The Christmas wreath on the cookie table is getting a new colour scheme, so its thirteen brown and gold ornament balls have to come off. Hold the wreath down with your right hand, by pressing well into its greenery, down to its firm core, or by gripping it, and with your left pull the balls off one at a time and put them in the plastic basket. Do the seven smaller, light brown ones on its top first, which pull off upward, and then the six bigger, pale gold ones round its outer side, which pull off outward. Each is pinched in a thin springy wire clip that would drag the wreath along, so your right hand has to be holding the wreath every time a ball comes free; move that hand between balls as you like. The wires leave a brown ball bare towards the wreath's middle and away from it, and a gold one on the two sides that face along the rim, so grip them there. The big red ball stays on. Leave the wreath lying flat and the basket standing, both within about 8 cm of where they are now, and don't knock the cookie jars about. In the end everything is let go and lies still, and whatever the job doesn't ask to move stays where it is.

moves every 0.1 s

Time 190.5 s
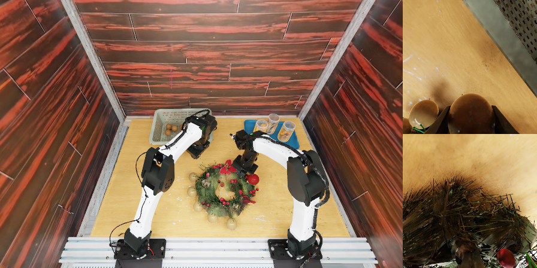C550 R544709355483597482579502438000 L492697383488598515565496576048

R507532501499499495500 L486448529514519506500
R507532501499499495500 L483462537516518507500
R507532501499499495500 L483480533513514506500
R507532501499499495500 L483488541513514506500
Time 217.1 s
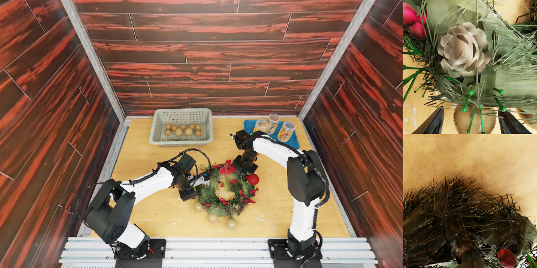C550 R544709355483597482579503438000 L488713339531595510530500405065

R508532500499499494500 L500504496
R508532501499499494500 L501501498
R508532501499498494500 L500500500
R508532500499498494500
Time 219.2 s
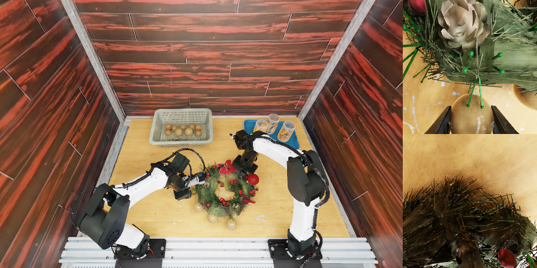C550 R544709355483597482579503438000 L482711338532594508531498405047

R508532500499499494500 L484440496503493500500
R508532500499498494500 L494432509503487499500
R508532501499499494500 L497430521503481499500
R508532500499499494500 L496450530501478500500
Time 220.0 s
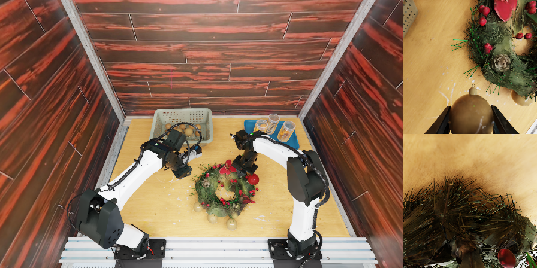C550 R544709355483597482579503438000 L482686353531593522558500418047

R508532500499499494500 L498491542503480500500
R508532500499499494500 L500491546505479499500
R508532500499498494500 L500491550506478498500
R508532501499498494500 L500491546507480498500
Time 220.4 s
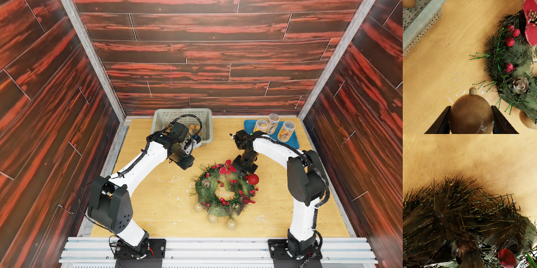C550 R544709355483597482579503438000 L483686365527592527572500431047

R508532501499499494500 L500491549507479498500
R508532500499499494500 L500490550507478499500
R508532500499499494500 L500489548507480499500
R508532500499499494500 L499490549507479499500
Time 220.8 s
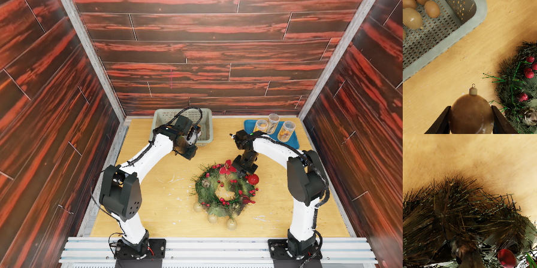C550 R544709355483597482579503438000 L485686377523591534583500444047

R508532501499499494500 L497490550507478498500
R508532500499498494500 L497490547506479499500
R508532500499498494500 L497491548506479499500
R508532501499499494500 L497492549506478499500
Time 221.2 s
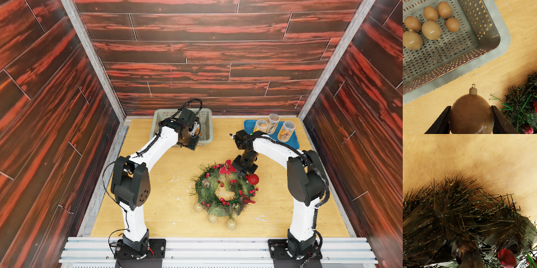C550 R544709355483597482579503438000 L487685390518590541592500460047

R508532500499499494500 L496492546506479499500
R508532501499499494500 L494497546505479500500
R508532501499499494500 L493500545504479500500
R508532501499499494500 L493502548503479500500
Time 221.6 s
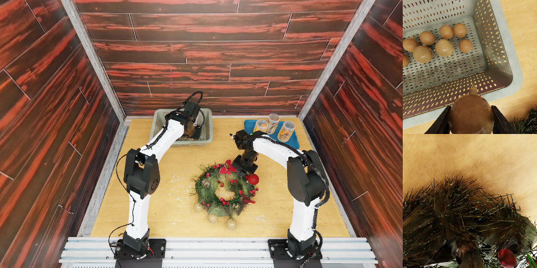C550 R544709355483597482579503438000 L489686405513587547597498476047

R508532501499499494500 L492510545504479500500
R508532500499499494500 L491516542504480500500
R508532500499499494500 L490521539504481501500
R509532500499499494500 L491512530504485501500
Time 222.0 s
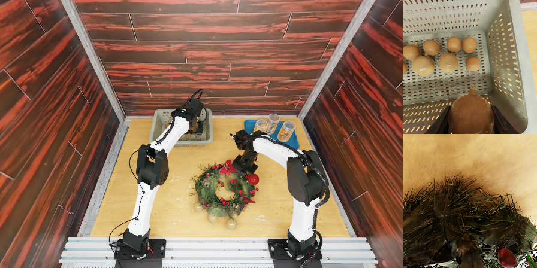C550 R544709355483597482579503438000 L490693417507587549600497492047

R509532501499499494500 L490517525504489501500
R508532501499499494500 L490520521504491501500
R508532500499499494500 L491524524505492501500
R508532501499499494500 L492523521504494502500
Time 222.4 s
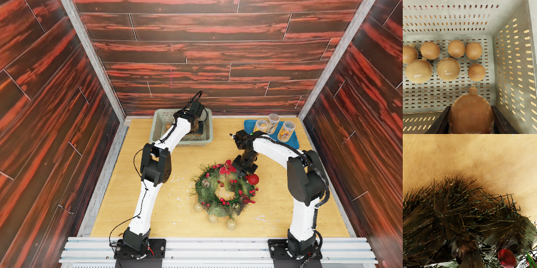C550 R544709355483597482579503438000 L489700421504586551600496498047

R508532500499499494500 L492523518503495503500
R508532501499499494500 L492518516503496503500
R508532500499499494500 L492514516503496502500
R509532500499499494500 L491512516503496502500
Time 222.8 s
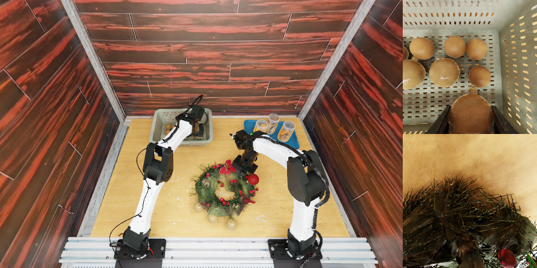C550 R544709355483597482579503438000 L489707423503587549600497499047

R509532501499499494500 L492507515503497502500
R508532501499499494500 L493503515504497502500
R508532500499499494500 L494500514504497502500
R508532501499499494500 L494501514504497502500
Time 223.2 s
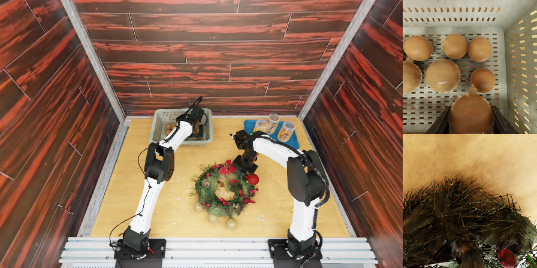C550 R544709355483597482579503438000 L489710425503587549600497500047

R508532500499499494500 L493503513504497502500
R508532500499499494500 L493505512503497502500
R508532500499499494500 L493503511503497502500
R509532500499498494500 L492501511503497502500
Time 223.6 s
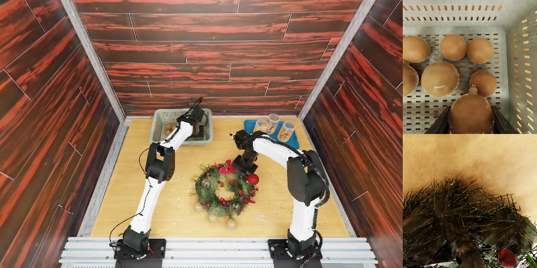C550 R544709355483597482579503438000 L489713426502587548600497500047

R508532501499499494500 L493498510503498502500
R508532501499499494500 L493495510504498502500
R508532500499499494500 L493495510504498502500
R508532500499499494500 L493496509504498502500
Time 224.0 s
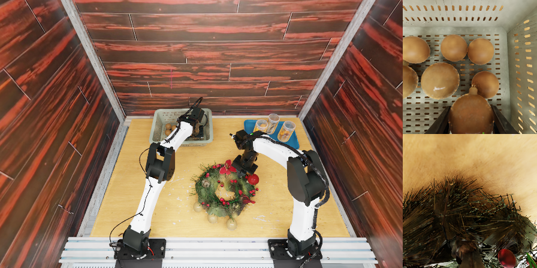C550 R544709355483597482579503438000 L489713426502587549600497500047

R509532500499499494500 L494496508503498502500
R508532501499499494500 L495497506502498502500
R508532501499499494500 L497499503
R508532501499499494500 L499501499
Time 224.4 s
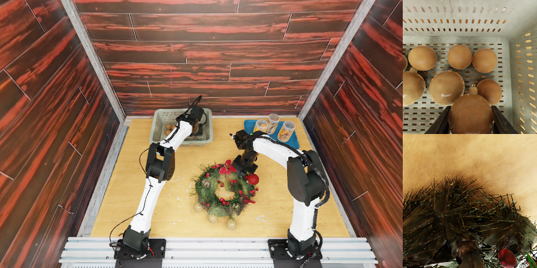C550 R544709355483597482579503438000 L487711429500585552600498502047

R508532500499499494500 L499503498
R509532500499499494500 L500503498
R508532500499499494500 L500503497
R508532500499499494500 L500502498
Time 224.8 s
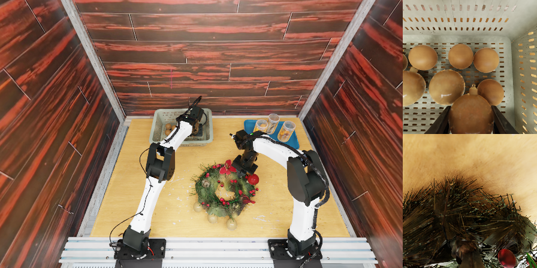C550 R544709355483597482579503438000 L487712429499586552600499503047

R508532500499499494500 L501500498
R509532500499499494500
R508532500499498494500
R508532500499499494500
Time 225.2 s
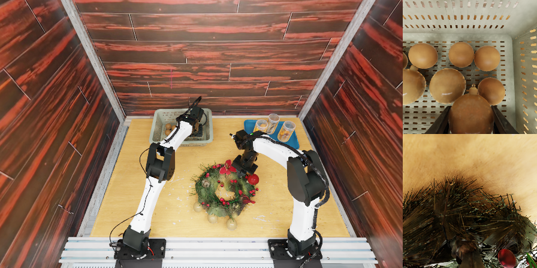C550 R544709355483597482579503438000 L487712428499586551600499503047

R508532501499499494500
R509532500499499494500
R508532500499499494500
R508532500499499494500
R508532500499499494500
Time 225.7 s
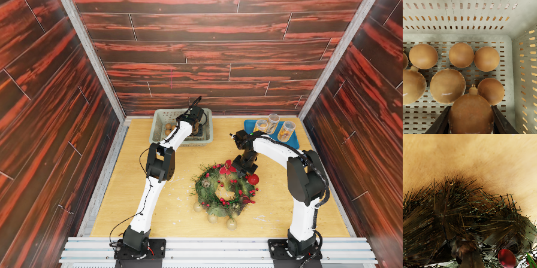C550 R544709355483597482579503438000 L487712428499586551600499503047

R509532500499499494500 L500500500500500500514
R508532500499498494500 L500500500500500500511
R508532500499498494500 L500500500500500500506
R509532500499499494500
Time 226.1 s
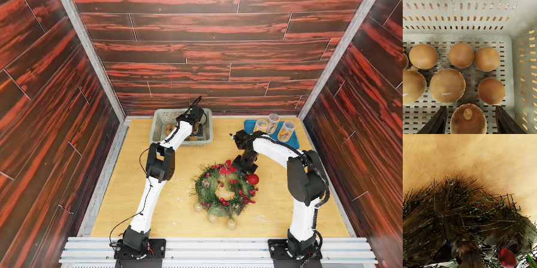C550 R544709355483597482579503438000 L487712428499586551600499503058

R509532500499499494500
R508532500499499494500
R508532500499499494500 L500491497502500499500
R509532500499499494500 L500481494504500498500
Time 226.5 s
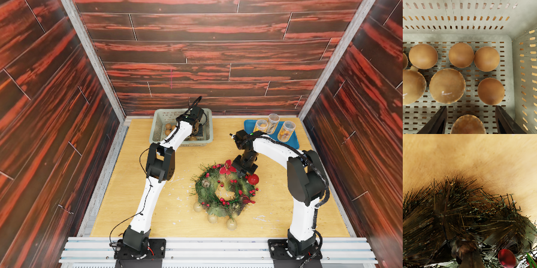C550 R544709355483597482579503438000 L487713428499586550600500503058

R509532500499499494500 L500466488504500498500
R508532500499499494500 L501442487505500498500
R508532500499499494500 L503418480505504498508
R508532500499499494500 L504428482505504498508
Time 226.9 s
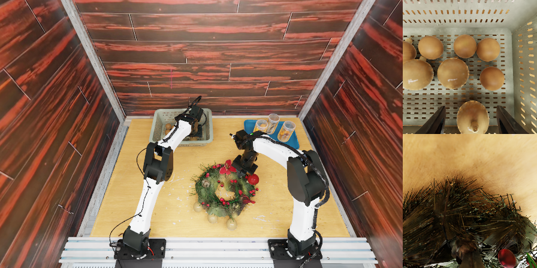C550 R544709355483597482579503438000 L486706423499587549600500502063

R508532500499499494500 L504430471501506499505
R509532500499499494500 L504447463499508500500
R509532500499498494500 L504459453498510501500
R508532500499498494500 L504464448498511500500
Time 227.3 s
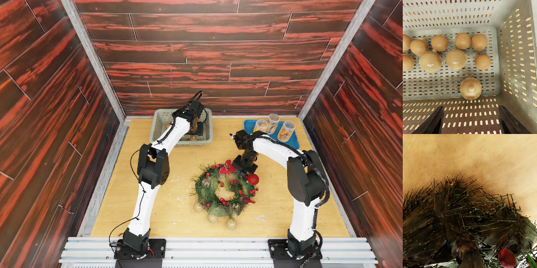C550 R544709355483597482579503438000 L487694413501588548600502495066

R508532500499499494500 L504470461500509499500
R508532501499499494500 L505475465501509498500
R509532500499499494500 L505482462501510498500
R509532500499499494500 L505486454500511499500
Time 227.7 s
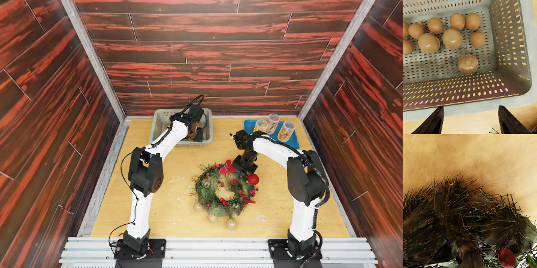C550 R544709355483597482579503438000 L487691400503590543599503487066

R508532500499499494500 L508481466502510498500
R508532500499499494500 L510477468504510497500
R509532500499499494500 L508480466503511497500
R509532500499499494500 L506485456501512498500
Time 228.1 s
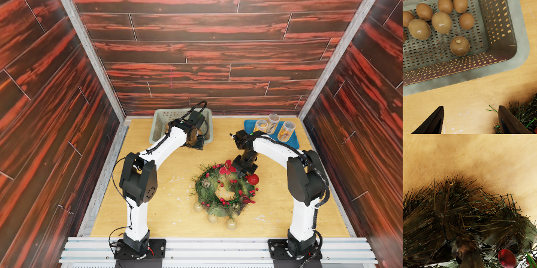C550 R544709355483597482579503438000 L488690389506591541597504478066

R508532500499499494500 L506485466502510497500
R508532500499499494500 L507484466502510497500
R509532500499499494500 L507486463502511497500
R508532500499498494500 L506488455501512498500
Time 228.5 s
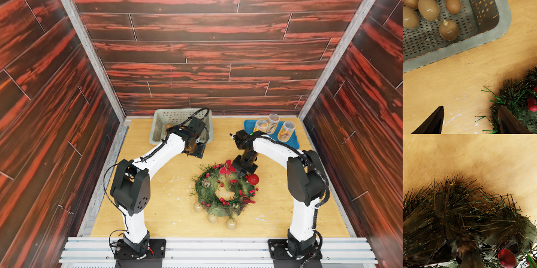C550 R544709355483597482579503438000 L490689378509592539595504468066

R508532500499499494500 L506487464501510497500
R509532500499499494500 L506487465501510497500
R509532500499499494500 L505490461500511498500
R509532501499499494500 L503493452499512499500
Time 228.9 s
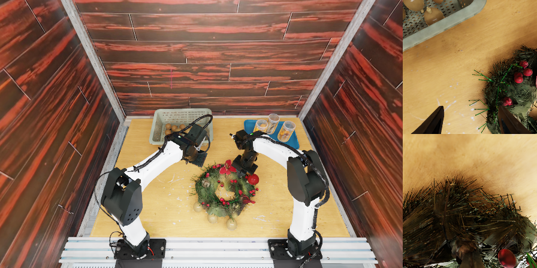C550 R544709355483597482579503438000 L492688367513592537591504459066

R508532500499499494500 L504491461499510498500
R508532500499499494500 L503491461499510498500
R509532500499499494500 L502494458498510499500
R509532500499499494500 L500497449497511500500
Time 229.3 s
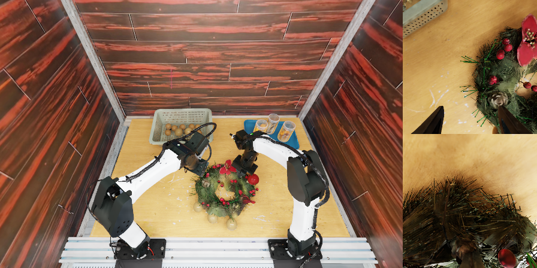C550 R544709355483597482579503438000 L494687355517593534586503450066

R509532500499499494500 L500495458498510499500
R508532500499499494500 L499495459498509499500
R509532500499499494500 L499497458498509499500
R509532500499499494500 L499499450497510500500
